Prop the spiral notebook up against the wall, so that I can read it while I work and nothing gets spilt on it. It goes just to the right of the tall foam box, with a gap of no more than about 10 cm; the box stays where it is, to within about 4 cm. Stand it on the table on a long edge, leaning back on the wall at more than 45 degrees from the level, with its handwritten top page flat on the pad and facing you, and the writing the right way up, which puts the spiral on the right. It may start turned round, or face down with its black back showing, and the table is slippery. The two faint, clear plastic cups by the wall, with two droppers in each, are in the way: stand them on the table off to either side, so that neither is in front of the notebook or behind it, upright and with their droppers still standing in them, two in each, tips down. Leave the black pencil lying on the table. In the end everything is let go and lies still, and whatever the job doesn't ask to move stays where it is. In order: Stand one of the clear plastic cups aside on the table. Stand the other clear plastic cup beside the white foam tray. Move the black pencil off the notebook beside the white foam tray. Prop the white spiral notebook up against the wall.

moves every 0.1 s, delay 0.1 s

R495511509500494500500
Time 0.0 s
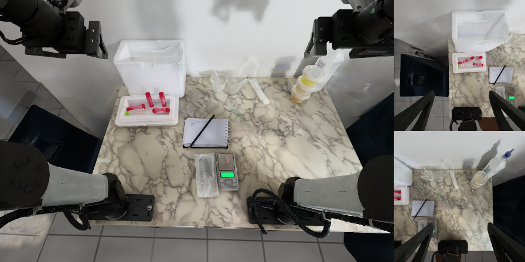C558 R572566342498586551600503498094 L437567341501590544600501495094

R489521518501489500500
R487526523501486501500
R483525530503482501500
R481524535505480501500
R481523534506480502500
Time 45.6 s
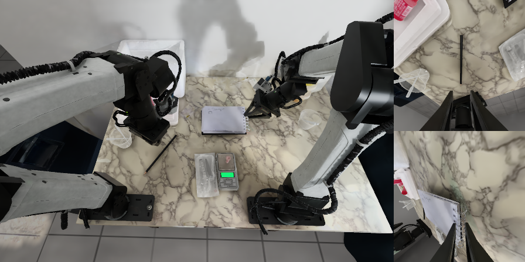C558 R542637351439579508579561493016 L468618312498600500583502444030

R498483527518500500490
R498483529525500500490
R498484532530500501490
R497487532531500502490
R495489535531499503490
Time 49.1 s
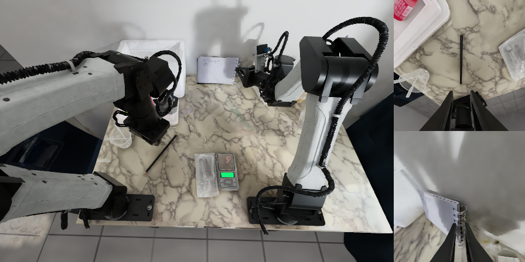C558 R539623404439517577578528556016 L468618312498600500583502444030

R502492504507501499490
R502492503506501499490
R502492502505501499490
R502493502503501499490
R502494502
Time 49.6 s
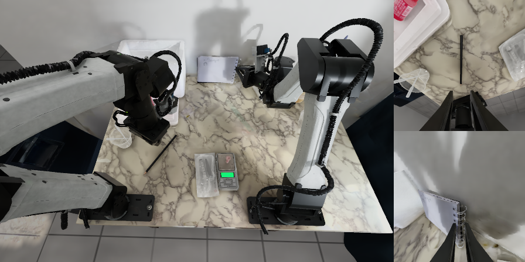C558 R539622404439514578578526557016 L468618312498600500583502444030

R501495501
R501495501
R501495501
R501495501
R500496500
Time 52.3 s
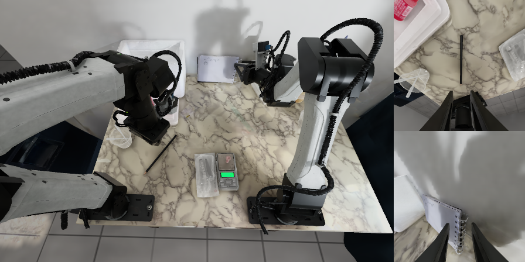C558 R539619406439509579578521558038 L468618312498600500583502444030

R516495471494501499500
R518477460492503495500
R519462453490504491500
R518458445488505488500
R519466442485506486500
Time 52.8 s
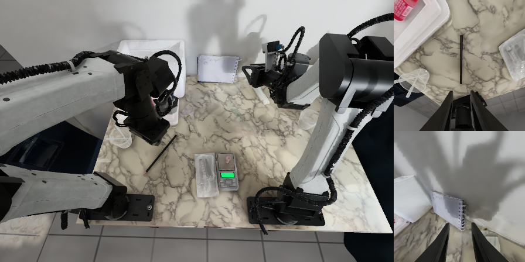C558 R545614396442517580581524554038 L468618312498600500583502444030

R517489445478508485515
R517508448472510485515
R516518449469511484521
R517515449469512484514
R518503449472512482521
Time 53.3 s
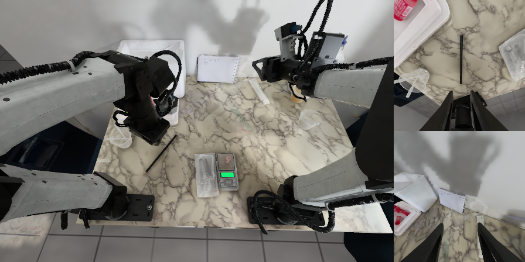C558 R550597378453538580588517544063 L468618312498600500583502444030

R518496448474511481514
R517495446473511481521
R515497443472510482514
R512505454477508486507
R510511465483505490500
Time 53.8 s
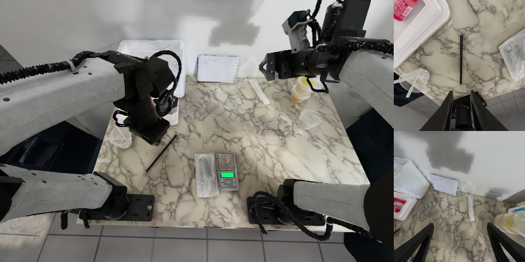C558 R556589365473563573595508529093 L468618312498600500583502444030

R507516475488503494500
R504512482492501495500
R503507487495501496500
R502504489496500496500
R501503491498500497500
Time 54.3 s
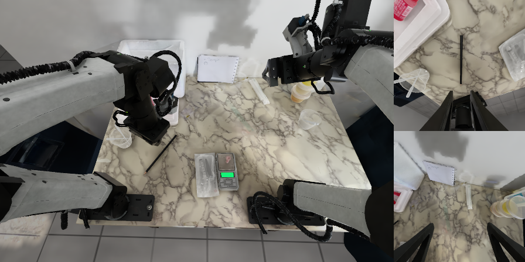C558 R558593359479572567597506525093 L468618312498600500583502444030

R500501494
R500500497
R500502499
R500504500
R499504500
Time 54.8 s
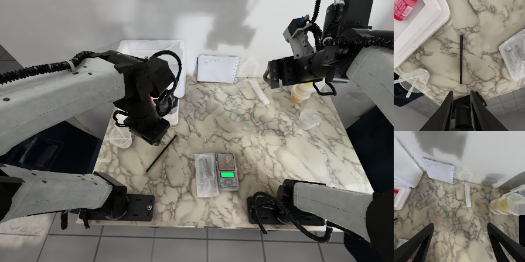C558 R558592357481572566597503525093 L468618312498600500583502444030

R499504500
R499504500
R500503500
R500502501
hold
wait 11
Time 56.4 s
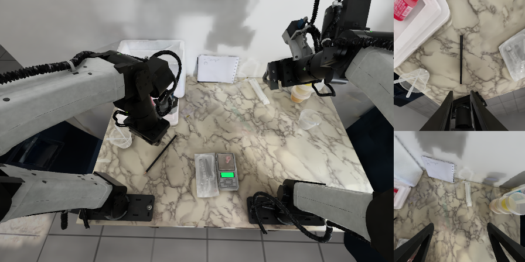C558 R558593357480573565597504525093 L468618312498600500583502444030

done
